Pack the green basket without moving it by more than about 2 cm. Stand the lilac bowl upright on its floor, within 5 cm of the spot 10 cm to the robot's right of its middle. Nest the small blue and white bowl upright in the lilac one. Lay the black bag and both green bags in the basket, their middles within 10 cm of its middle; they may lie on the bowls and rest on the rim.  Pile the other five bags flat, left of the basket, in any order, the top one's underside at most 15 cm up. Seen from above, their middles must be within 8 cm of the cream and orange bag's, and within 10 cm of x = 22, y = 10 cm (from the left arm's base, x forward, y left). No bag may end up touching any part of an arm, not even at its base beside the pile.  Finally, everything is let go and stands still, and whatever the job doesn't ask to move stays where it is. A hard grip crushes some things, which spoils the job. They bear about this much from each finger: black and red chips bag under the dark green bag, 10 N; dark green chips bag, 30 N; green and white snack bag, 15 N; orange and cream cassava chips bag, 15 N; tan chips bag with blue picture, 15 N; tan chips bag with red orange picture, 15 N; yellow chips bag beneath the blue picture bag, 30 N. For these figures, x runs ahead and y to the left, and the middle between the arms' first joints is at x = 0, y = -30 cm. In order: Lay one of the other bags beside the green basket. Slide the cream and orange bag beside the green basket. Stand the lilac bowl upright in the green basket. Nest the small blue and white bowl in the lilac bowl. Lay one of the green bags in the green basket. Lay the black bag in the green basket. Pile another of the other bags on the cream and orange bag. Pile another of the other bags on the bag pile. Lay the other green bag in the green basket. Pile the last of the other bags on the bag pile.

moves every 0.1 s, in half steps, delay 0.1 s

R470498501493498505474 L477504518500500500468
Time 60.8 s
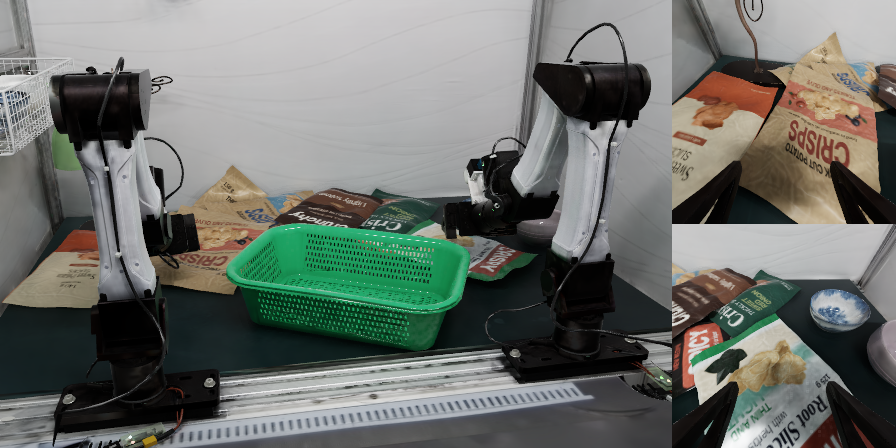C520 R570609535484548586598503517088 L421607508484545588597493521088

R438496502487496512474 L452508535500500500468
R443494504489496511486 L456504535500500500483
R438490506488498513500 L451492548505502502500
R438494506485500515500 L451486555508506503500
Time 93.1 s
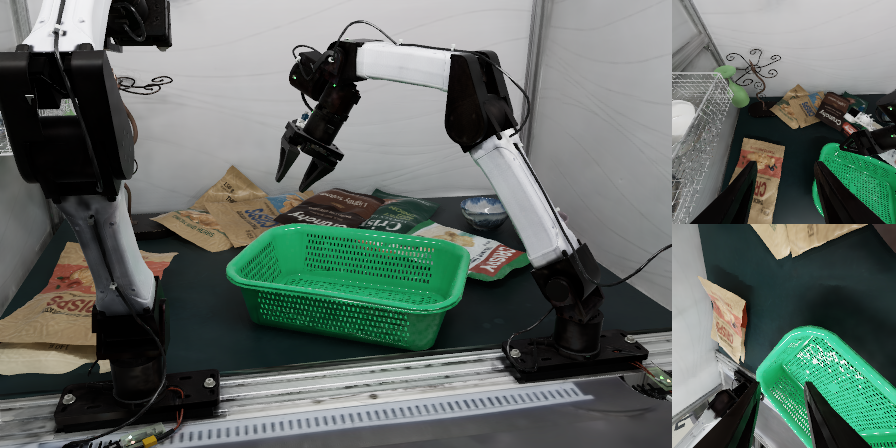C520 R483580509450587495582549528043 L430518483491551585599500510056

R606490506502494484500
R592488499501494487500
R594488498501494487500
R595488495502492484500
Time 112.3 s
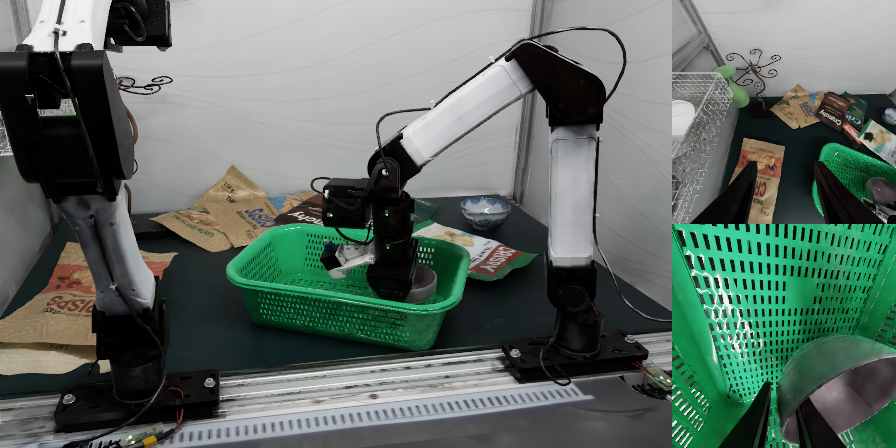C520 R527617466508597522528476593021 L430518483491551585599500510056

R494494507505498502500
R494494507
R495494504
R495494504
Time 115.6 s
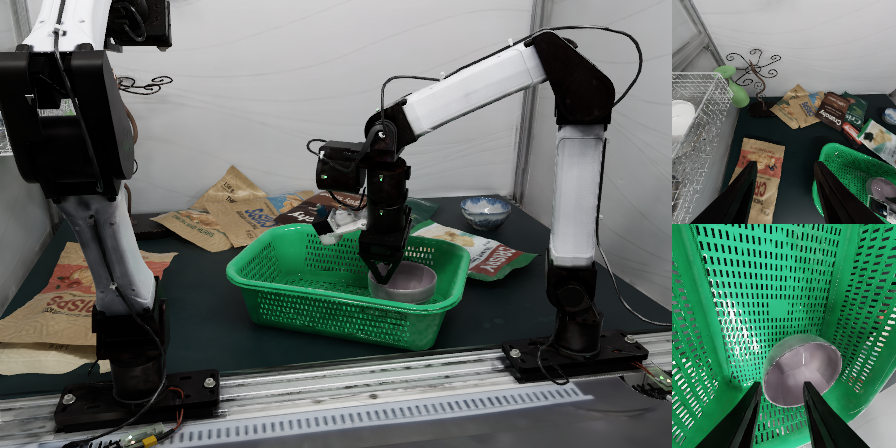C520 R523602472504596526528474592041 L430518483491551585599500510056

R544422612496498491500
R539430611495492489500
R533450597494490490500
R533468580492490490500
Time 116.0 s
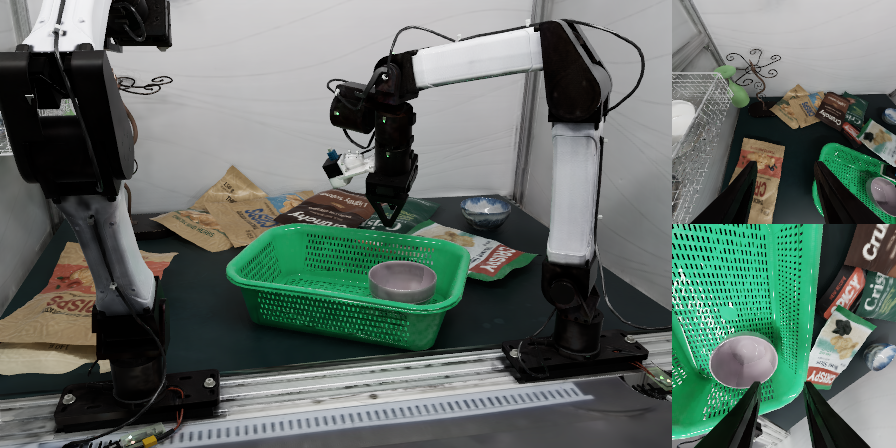C520 R527586493504596529532472590042 L430518483491551585599500510056

R532478567490490491500
R524486547491492495500
R523490551492494497500
R529494555491494499500
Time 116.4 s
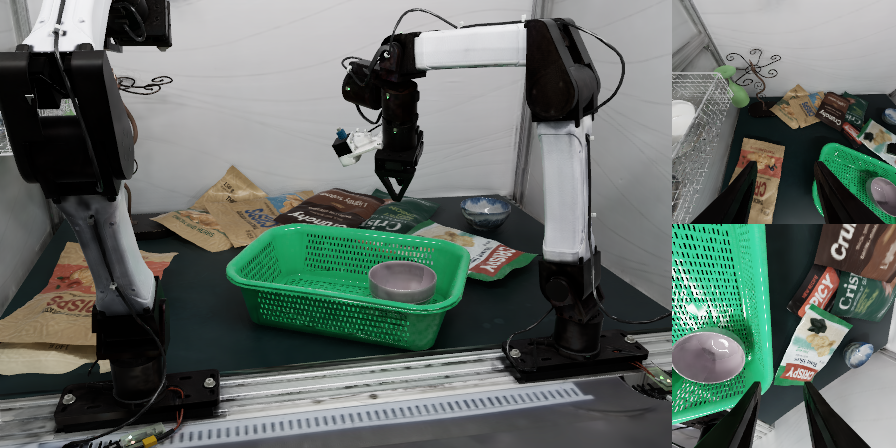C520 R532581505507596529530471591042 L430518483491551585599500510056

R533492569492496501500
R527496556494496502500
R528500553495494504500
R531504554493494505500
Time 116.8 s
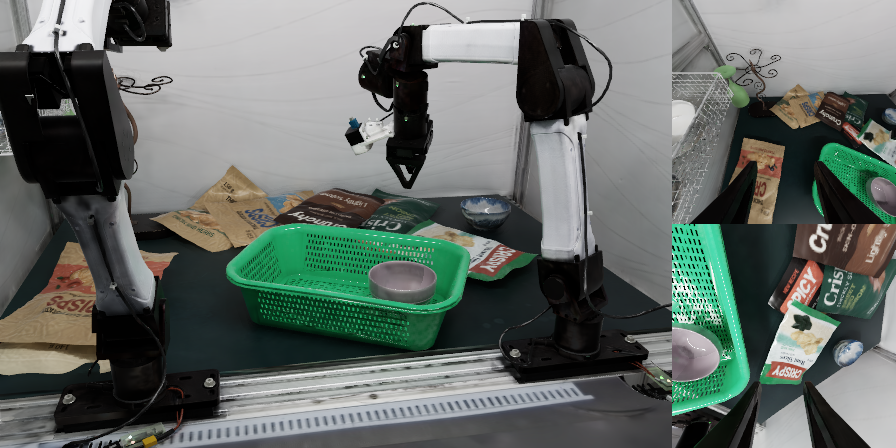C520 R537579515507596528531471591042 L430518483491551585599500510056

R537504569494496507500
R529506559496496506500
R528508558496496506500
R529508559497494508500
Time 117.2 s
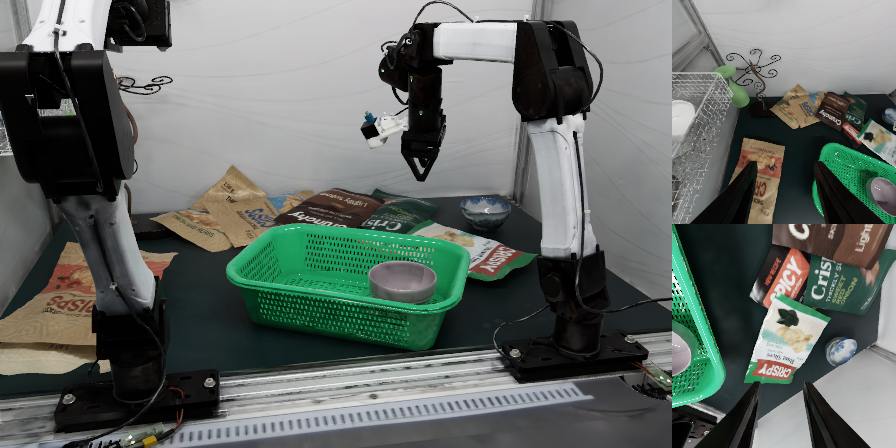C520 R545578525507596527531472591042 L430518483491551585599500510056

R534508572500496511500
R531510561499498509500
R530512561499496509500
R527512567500494511500
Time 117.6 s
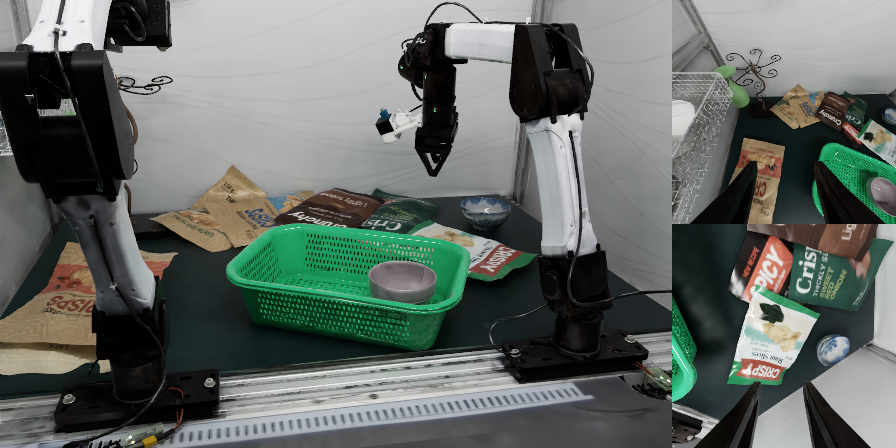C520 R553579534505596527532473591042 L430518483491551585599500510056

R536514576501494513500
R532514562500496511500
R533522558500496511500
R533528558500496511500
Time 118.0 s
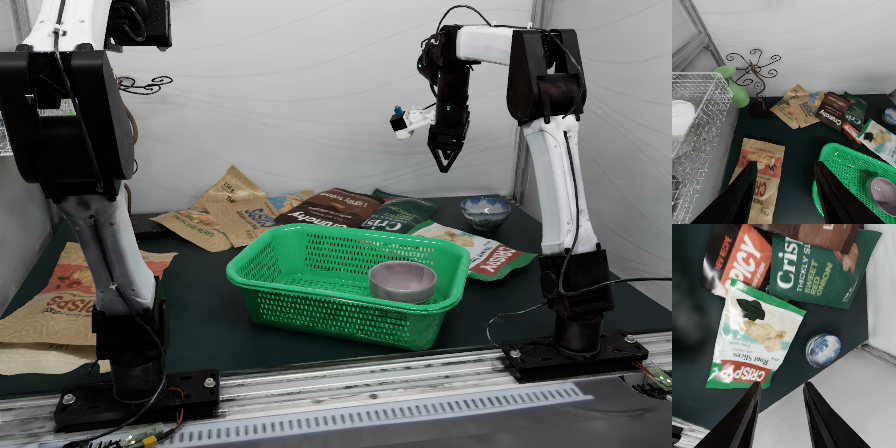C520 R560580544503596528533473591042 L430518483491551585599500510056

R538534566501496513500
R535532559502498510500
R535540553502496510500
R534544551503496512500
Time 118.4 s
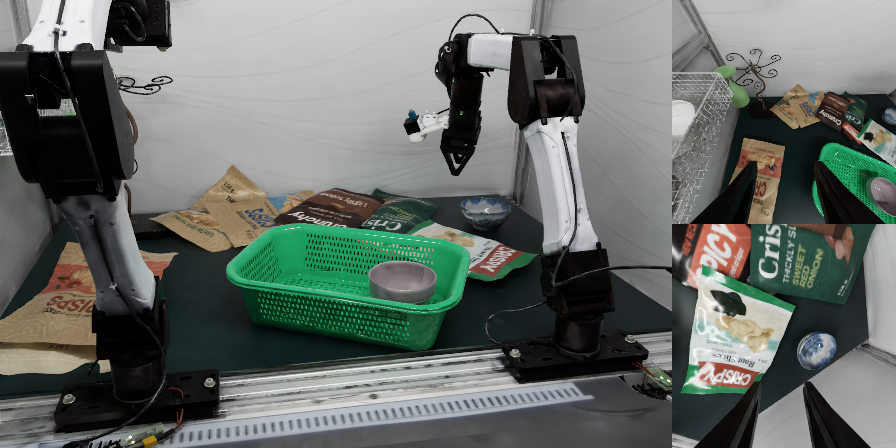C520 R568584551502596527533474590042 L430518483491551585599500510056

R540554555503496514500
R536552546503498512500
R536564539500496511500
R529568533500496511500
